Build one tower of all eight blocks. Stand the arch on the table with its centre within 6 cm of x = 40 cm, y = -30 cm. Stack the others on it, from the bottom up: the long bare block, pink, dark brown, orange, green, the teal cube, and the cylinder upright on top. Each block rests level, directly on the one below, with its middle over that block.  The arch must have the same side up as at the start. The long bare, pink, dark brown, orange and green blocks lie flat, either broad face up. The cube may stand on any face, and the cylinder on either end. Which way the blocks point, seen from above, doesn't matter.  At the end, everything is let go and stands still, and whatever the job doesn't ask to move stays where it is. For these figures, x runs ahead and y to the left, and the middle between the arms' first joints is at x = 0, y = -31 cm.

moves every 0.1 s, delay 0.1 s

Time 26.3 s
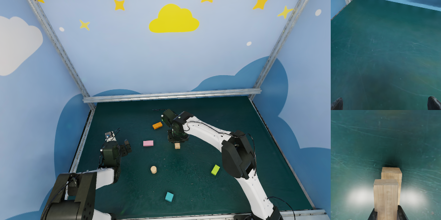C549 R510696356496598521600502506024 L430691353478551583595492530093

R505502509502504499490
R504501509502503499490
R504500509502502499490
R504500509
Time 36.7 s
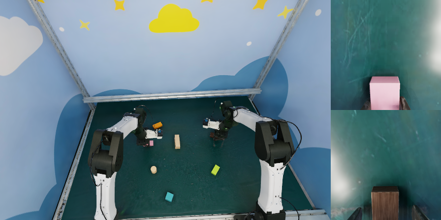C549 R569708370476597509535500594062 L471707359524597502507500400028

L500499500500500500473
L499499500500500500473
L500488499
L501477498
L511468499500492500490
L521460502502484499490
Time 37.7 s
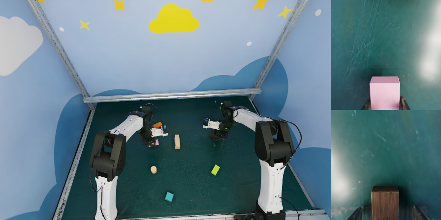C549 R569708370476597509535500594062 L481701356524597502526496403028

L531471512505468500490
L531470514507468500490
L530469516508468499490
L528470515508468499490
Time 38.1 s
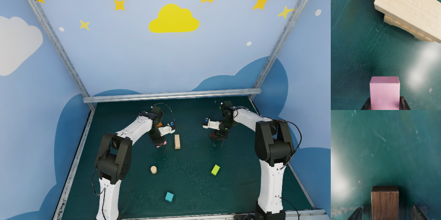C549 R569708370476597509535500594062 L492699355521598506553494415028

L526471515508468499490
L526471515508468499490
L525473515508468499490
L523475514508468500490
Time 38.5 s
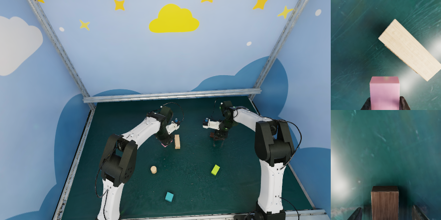C549 R569708370476597509535500594062 L501695356518597513574495433028

L520479513506468500490
L518484511505467501490
L515490510504467501490
L513495508503468502490
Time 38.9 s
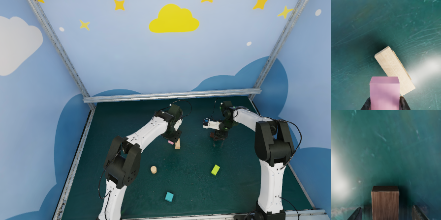C549 R569708370476597509535500594062 L509690358515597520590495456028

L510497507503468502490
L509497508503469502490
L504496508504476502490
L502497508504478502490
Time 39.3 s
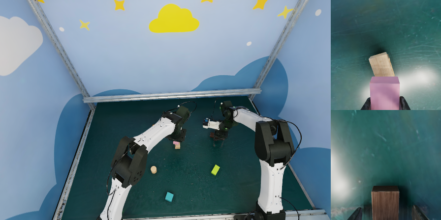C549 R569708370476597509535500594062 L513692358509597521598496478028

L501498508504479502490
L502497509505483502490
L502499509505486502490
L501499508505488502490
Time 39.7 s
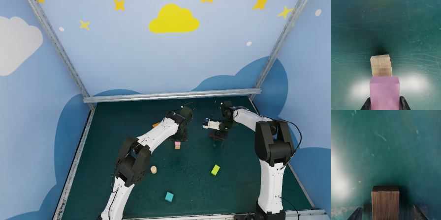C549 R569708370476597509535500594062 L514693358505597522600496495028

L500498509505491502490
L500498509505494502490
L500497510506497502490
L501496510506498502490
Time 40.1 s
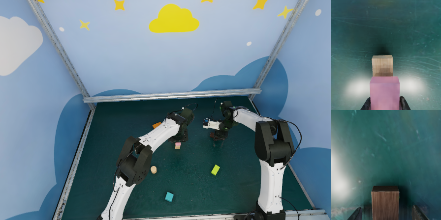C549 R569708370476597509535500594062 L514694358503598522600496503028

L501496510506498502490
L501496509506498502490
L501496509506499502490
L501496509506499502490
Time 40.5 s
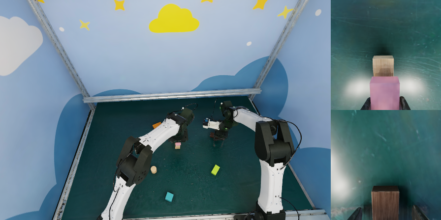C549 R569708370476597509535500594062 L513694358503598522600496504028

L501496509505499502490
L501496508505499502490
L501496507504499501490
L500496505
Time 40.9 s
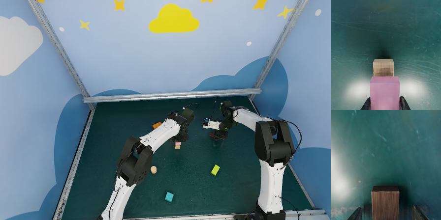C549 R569708370476597509535500594062 L513694359501597525600498504028

L501496503
L501497502
L501498501
hold
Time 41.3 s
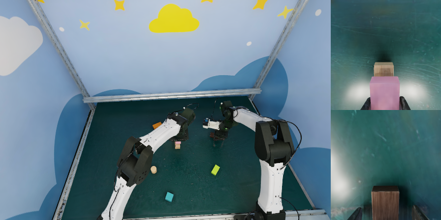C549 R569708370476597509535500594062 L514694360501596527600498505028

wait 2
L500503499499500500490
L499507498498500501490
L499509498
L499511498497500501490
L499510498
L499507498
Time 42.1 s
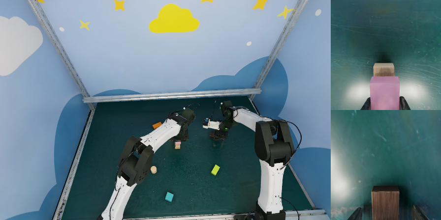C549 R569708370476597509535500594062 L513695360500597526600499505028

R500500500500500500460 L499504499498500500539
R500500500500500500460 L500503499499500500539
R500500500500500500460 L500503499499500500532
R500500500500500500473 L499504498
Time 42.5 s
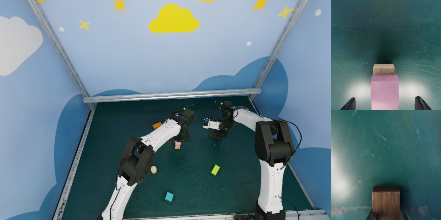C549 R569708370476597509535500594028 L514696360500597526600499505065

R500500500500500500474 L499504498
R500500500500500500474 L499504498
L499504498
R495483499 L499489496
R490466498 L498473494
R477461497501506500490 L492465501
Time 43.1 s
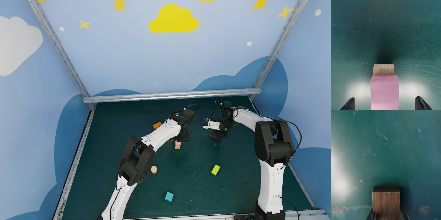C549 R570707368476597506535503594028 L513695360499597525600500505065

R465458499503511500490 L486462508
R459461499504514501490 L482468510
R456464499505518501490 L474481516499506502500
R458467500505522502490 L470492522500512502500
